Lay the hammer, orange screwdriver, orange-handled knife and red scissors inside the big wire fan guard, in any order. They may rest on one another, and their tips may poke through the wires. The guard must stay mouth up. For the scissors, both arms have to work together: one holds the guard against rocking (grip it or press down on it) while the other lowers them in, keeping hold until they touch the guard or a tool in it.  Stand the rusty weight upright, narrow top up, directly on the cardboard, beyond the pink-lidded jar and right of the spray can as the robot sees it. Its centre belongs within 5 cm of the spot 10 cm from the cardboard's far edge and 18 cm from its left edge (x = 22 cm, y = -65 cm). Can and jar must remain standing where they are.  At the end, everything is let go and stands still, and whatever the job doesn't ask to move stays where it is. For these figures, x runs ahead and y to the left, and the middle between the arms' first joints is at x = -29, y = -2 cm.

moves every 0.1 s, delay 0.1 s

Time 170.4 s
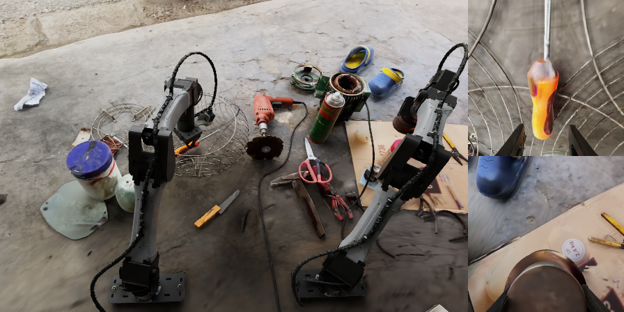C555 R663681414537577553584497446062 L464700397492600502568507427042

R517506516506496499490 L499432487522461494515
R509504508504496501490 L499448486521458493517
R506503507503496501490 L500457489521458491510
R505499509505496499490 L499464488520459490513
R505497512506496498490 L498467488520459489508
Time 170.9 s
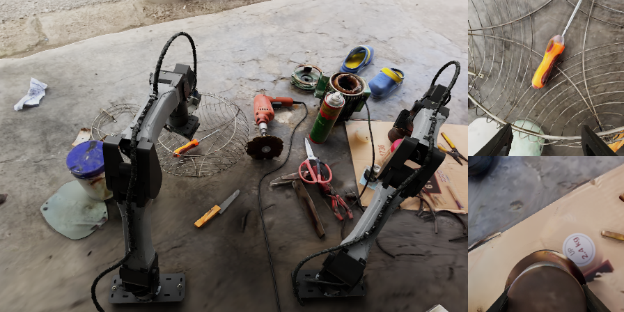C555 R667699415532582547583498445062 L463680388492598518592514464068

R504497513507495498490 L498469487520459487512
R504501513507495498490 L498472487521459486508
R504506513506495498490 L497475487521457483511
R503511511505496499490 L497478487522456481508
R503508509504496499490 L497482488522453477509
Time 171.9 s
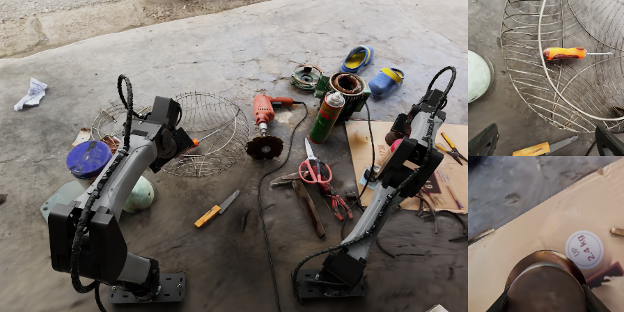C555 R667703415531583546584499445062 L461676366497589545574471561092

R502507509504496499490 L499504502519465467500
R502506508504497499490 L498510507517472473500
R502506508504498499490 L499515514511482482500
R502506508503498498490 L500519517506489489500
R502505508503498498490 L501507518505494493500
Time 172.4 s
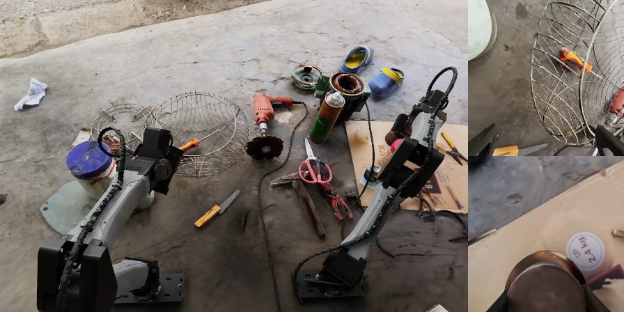C555 R667704415530583548585500447062 L459685361503584554536448578092

R502505508503498498490 L502499515505496496500
R502505507503499498490 L502492511506497497500
R502505507503499499490 L501490509506498498500
R502505507503499499490 L501491508505498498500
R502505507503499499490 L500492507505499498500
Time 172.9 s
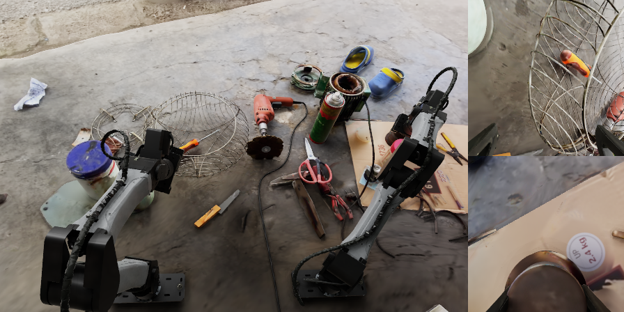C555 R668704415530583548585500447062 L459688364504583555530447579092

R502505508503499499490 L501493506504499498500
R502505507503499498490 L500494504503500499500
R502505507503499498490 L500495502
R502505507503499498490 L500497501
R503505507503499499490 L500497501
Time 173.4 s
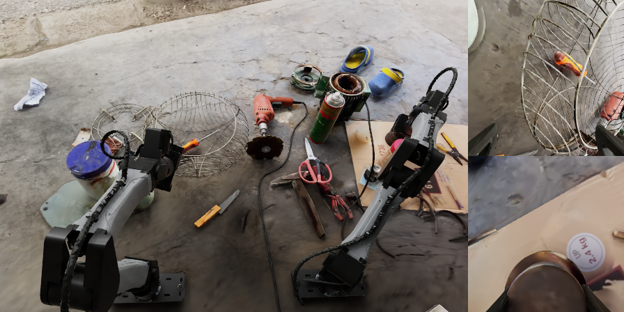C555 R668704415530582548585500448062 L459687365504582558529444577092

R503505507503500499490
R503505507503499499490
R502505507503499498490
R502505507503499498518 L501503508502500500500
R502505507503499499518 L502506517504500500500
R499497502502499499516 L502514520504500500500
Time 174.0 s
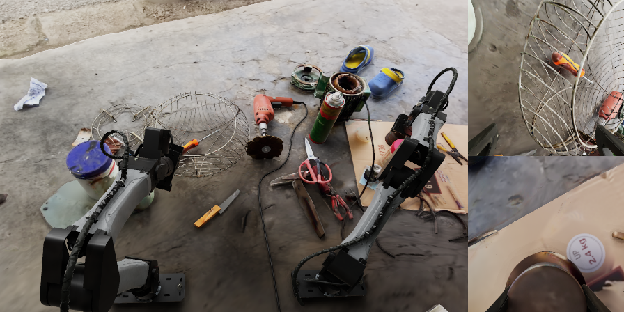C555 R669701418532578553586500448070 L460686366505580559529442576092

R484509479491500506500 L501522519
R472520462483500511500 L501524514499500500500
R464526453478499513500 L500523511
R455526448476496514500 L501520509
R449524446475493513500 L501519506498500501500
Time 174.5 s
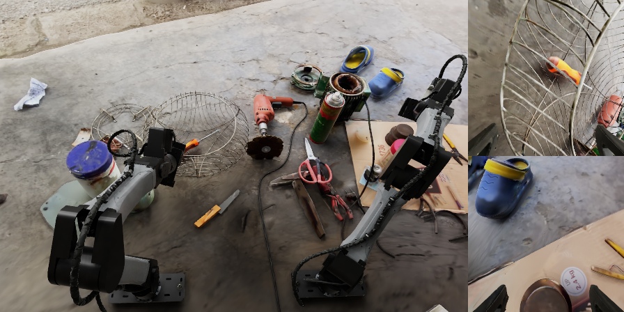C555 R671684421538566565587498451078 L460692372505579561528441575092

R441527441474491514500 L501517503497500501500
R435529438474490514500 L500516501497500501500
R430537439474489514500 L500512500
R428544441475489513500 L500510499
R429551442475490513491 L500510498
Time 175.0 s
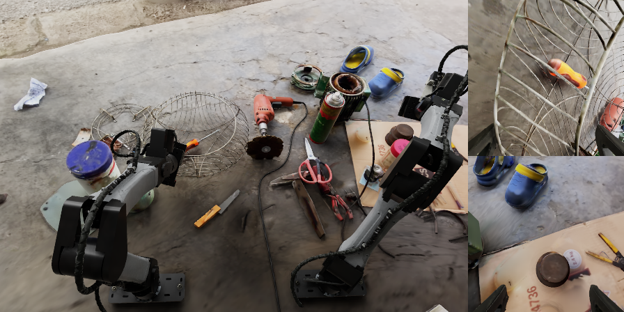C555 R658668410534566567592493460078 L460695374505580560528441576092

R432555444476491512491 L499510497497500501500
R430556443477490510487 L499511497497500501500
R426557442478490509491 L499510497497500501500
R419560439477489508485 L499507498498500501460
R416561439477490506489 L500502499499500501460
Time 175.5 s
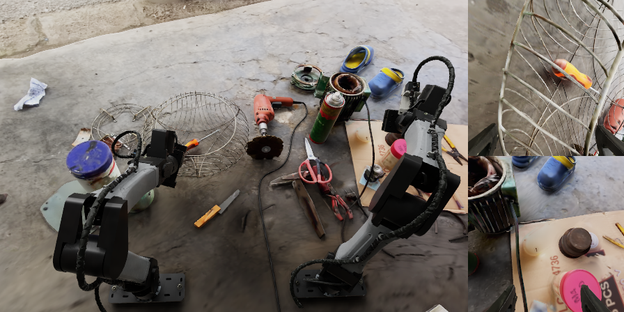C555 R632667395526567570596488476059 L460697374505581559528443577083

R415566439476490504486 L500500500500500501460
R417570438474491502491 L500500500500500501460
R420574441473493500495 L499500500500500501460
R423576444472494499500 L499500500500500501460
R432578454472495498500
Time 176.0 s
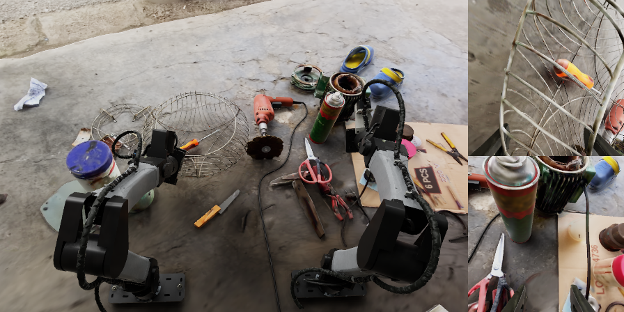C555 R597672384514565575598481498043 L460697374505581558528443577070

R444578461473496498500
R468581475473500498500
R485584485474503498500
R500588486471505498500
R506588479469506498500
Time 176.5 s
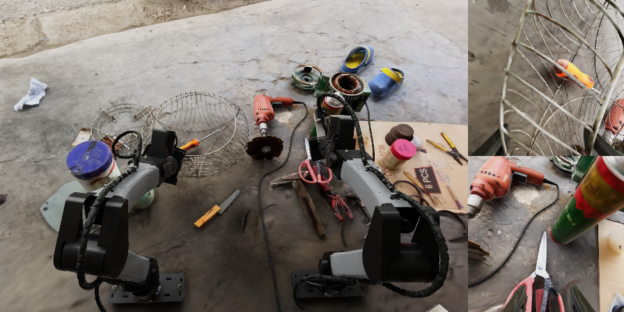C555 R576681387505566575597478512042 L460697374505581558528443577070

R507573471471506498500
R506560466473506498500
R506552464475506498500
R506552463474505499500
R505553462474505499500
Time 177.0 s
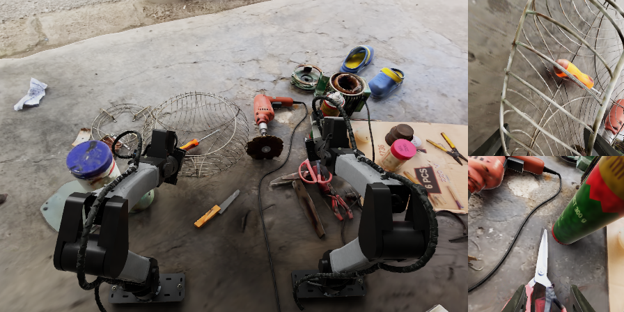C555 R576688390507568573597478512042 L460697374505581558528443577070

R505554461473505499500
R504552461474505499500
R503545462476503499500
R501536464479502499500
R501529468482501500500
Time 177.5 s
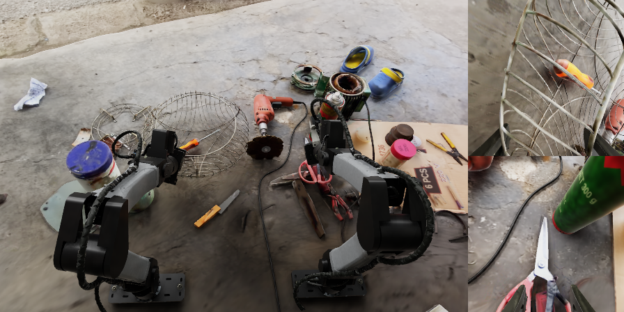C555 R577694388510573567597478510042 L460697374505581559529443577070

R500524472485500500500
R500519477487499500500
R500515482490499500500
R500509487493499500500
R500506492495499500500
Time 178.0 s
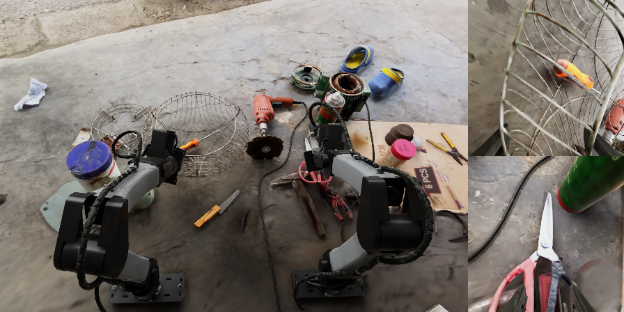C555 R578700382511581558597479511042 L460697374504581559529443577070

R500504495497499500500
R500502498
hold
hold
hold
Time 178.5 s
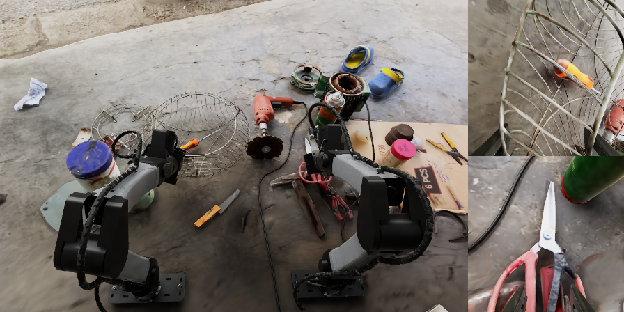C555 R578702380511583555597480512042 L460697374504581559529443577070

hold
hold
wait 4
R500501514
R500502527502500500500
R500505538503500500500
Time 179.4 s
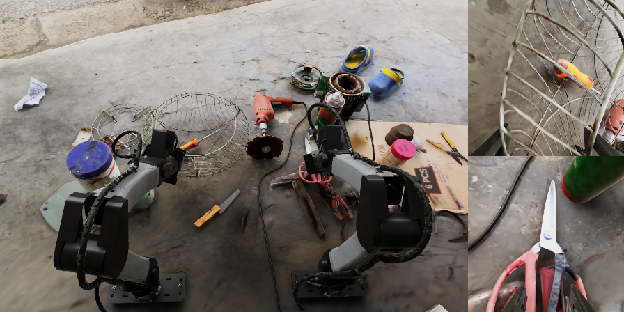C555 R578702380511583554597479513042 L460697374504581559529443577070

R500502545506500500500
R501504542507500500500
R501509538506500500500
R501509529505500500500
R501508523504500500500
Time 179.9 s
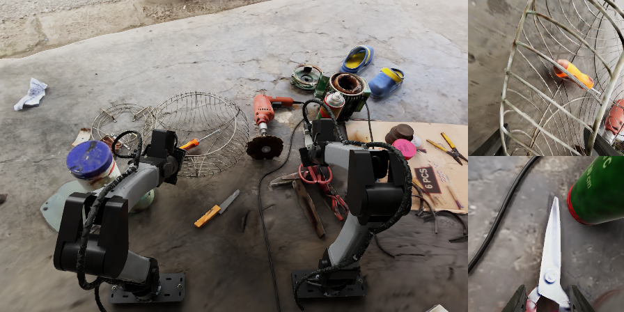C555 R577711392510584553597480513042 L460697374504581559529443577070

R501506516503500500500
R502506512
R502505508
R503506505500501500500
R503504503
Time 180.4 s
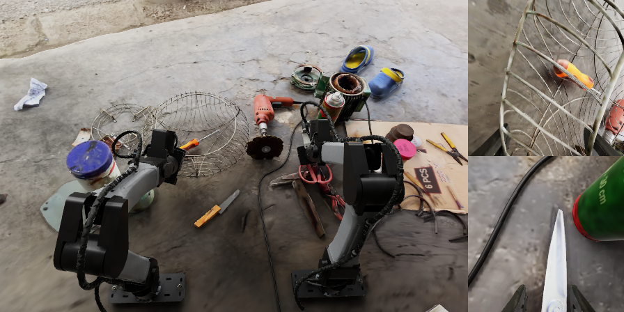C555 R577714397509582556597480513042 L460697374504581559529443577070

R503503501
R503503500
R503502500
R503502500
R503502500498501499494
R503502500498501499494
R503502499
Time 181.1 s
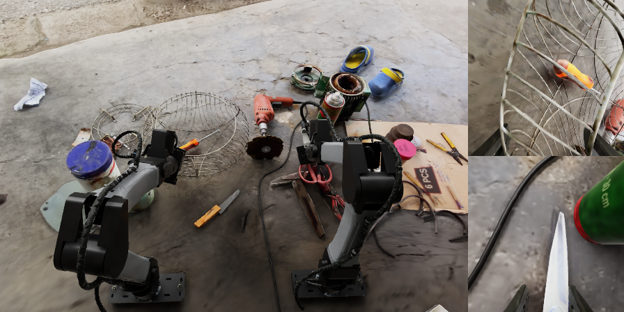C555 R577715398509582556597480514038 L460697374504581559529443577070

R503501498
R503501498
R503501498
R503501498499501499494
R503501498500501499494
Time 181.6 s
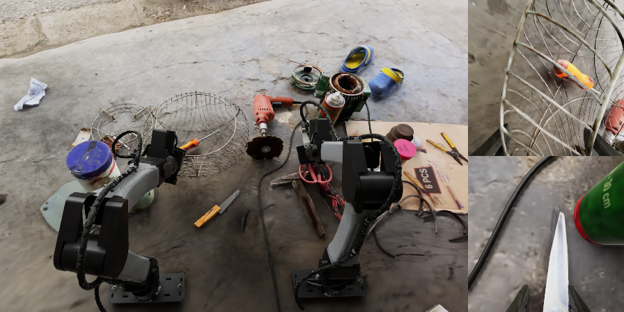C555 R577715398509583555597480514037 L460697374504581559529443577070

R502501498
R501501498
R501501498
R501501498
R501501498500500500468
R501501498500500500468
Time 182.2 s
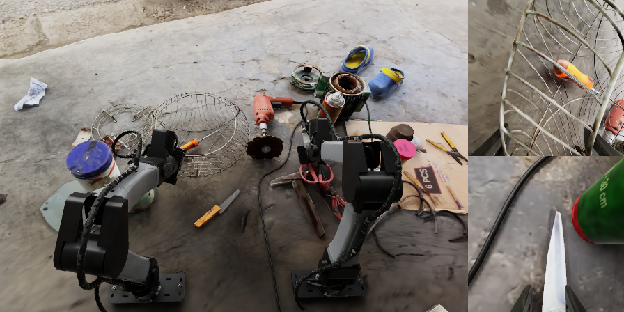C555 R577715398510583555597480513032 L460697374504581559529443577070

R498503497499500501479
R497503497499500501479
R497503497499499501480
R497496490496499501490
R497490484493499501490
R493475481492499502490
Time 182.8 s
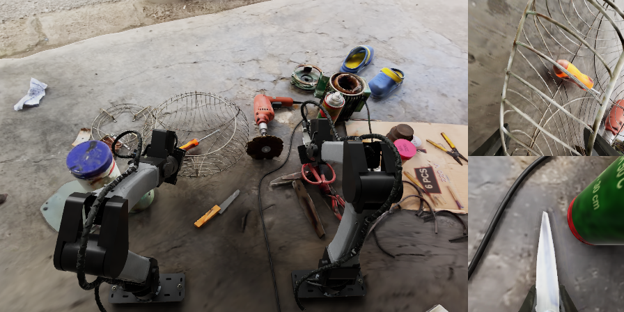C555 R578714398511582556597479512021 L460697374504581559529443577070

R488460482493498502490
R474440493496494504490
R462422509501491505490
R447411524506489506490
R441411527508488507490
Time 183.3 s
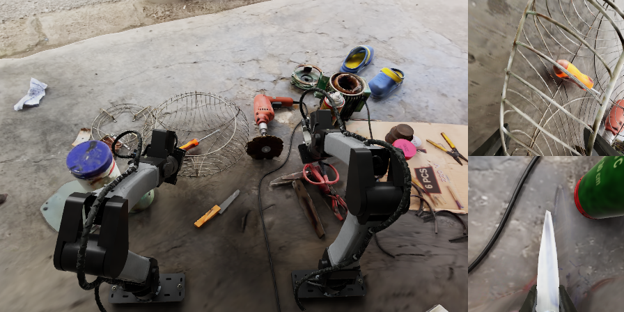C555 R576706390510590543597481518021 L460697374504581559529443577070

R440421523507490508490
R441429519506491508490
R435435521506492509490
R427440525507491510490
R416444529509491512490
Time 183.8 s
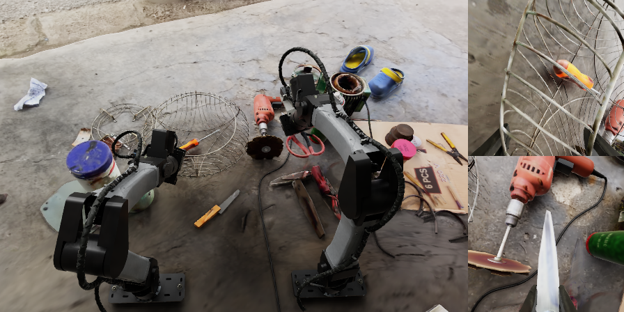C555 R554679399499587549594484530021 L460697374504581559529443577070

R408445530512491514490
R403449530515491516490
R400452530516491518490
R398459530517491519490
R395463532519491519490
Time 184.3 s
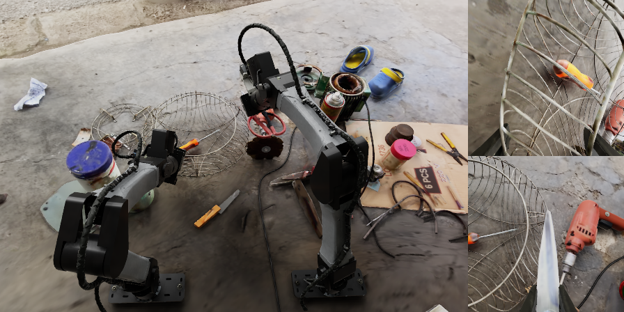C555 R521666409483581556591491541021 L460697374504581559529443577070

R394472531520490520490
R394476531522489520490
R407487525521488519490
R420493520520488518490
R444507509515487513490
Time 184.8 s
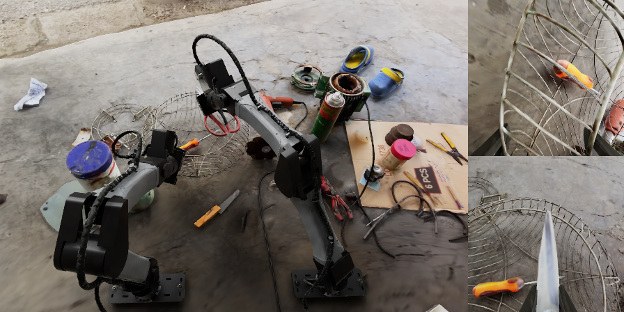C555 R482672418464570562584496554021 L460697374504581559529443577070

R460520503511485509490
R472531500507485504490
R477530502505485502490
R477524507505488504490
R478531510503490503490
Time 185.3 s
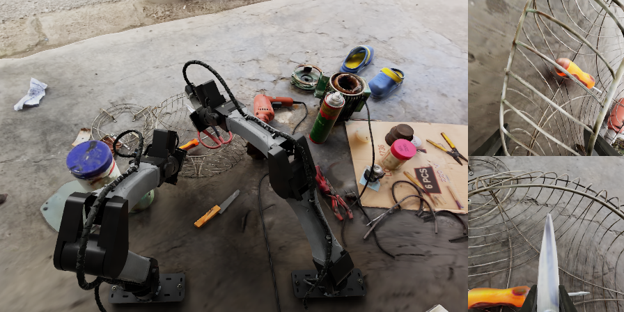C555 R475688416458570557577495563021 L460697374504581558531444577070

R479529510503492504490
R483524507501494503490
R486495507504495505490
R484467511509496508490
R483460512510496509490
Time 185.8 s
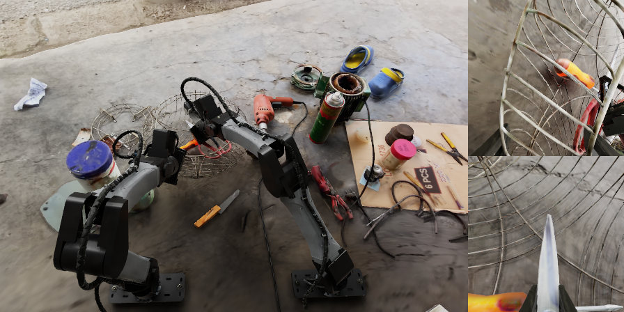C555 R474706415459576550574496567021 L460697373504581558529443577070

R483460512510496510490
R484461512510497509490
R487466510509498508490
R492474507506499505490
R496482503504500503490
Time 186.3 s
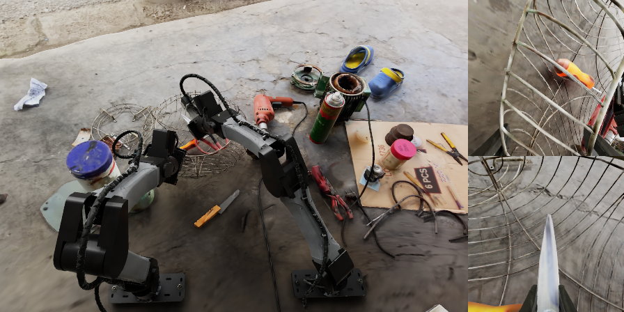C555 R470701418453571552572496569021 L460697374504581558528443577070

R498487501
R499491500
R500496499
hold
R501504499
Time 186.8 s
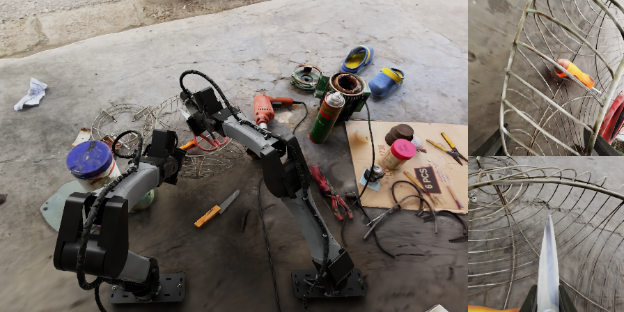C555 R469695419450567555572496569020 L460697374504581558529443577070

R502505499
R502505499
R502505499
R501505499
R501505499
R501504499
R501504499
R500515500498498498490
R500525501497496497490
R499531503498496497490
R498536504498497497490
R498540504498498498490
R498540504498498498490
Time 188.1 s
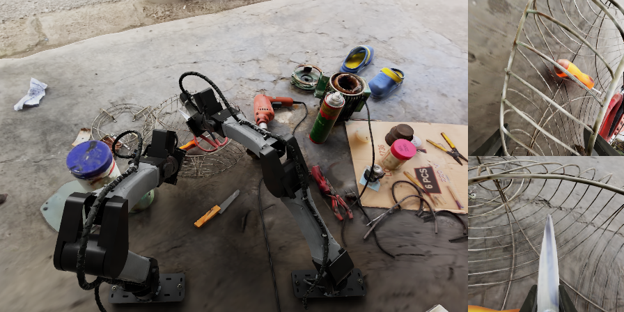C555 R469698419451568554571495571020 L460697374504581558529443577070

R499537504
R499539503
R501543500497498498490
R503548498495498497490
R503545497495499497490
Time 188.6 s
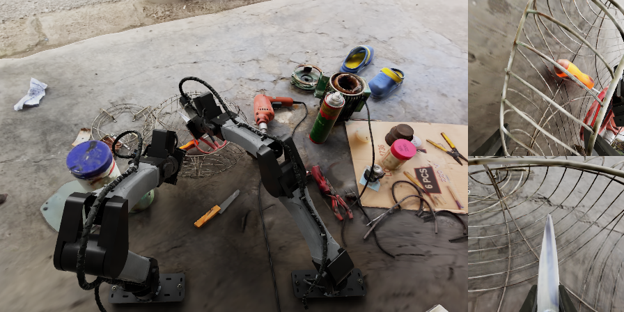C555 R468702420450567555570494571020 L460697374504581558529443577070

R503538498496499497490
R503529497496499497518
R504523497495499497518
R504516497495499497515
R505509496494499496500
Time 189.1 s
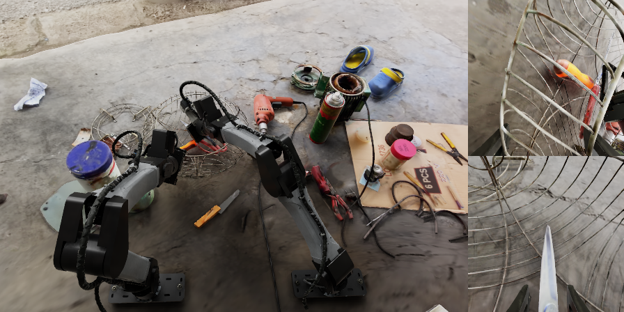C555 R469705419451568554570495571036 L460697374504581558529443577070

R507497493494499496500 L500500500500500499524
R508486491495499496500 L500500500500500499524
R516470485495500497500 L500500500500500499521
R522450483496502499500 L502497501
R533442477497504500500 L501490489498501499500
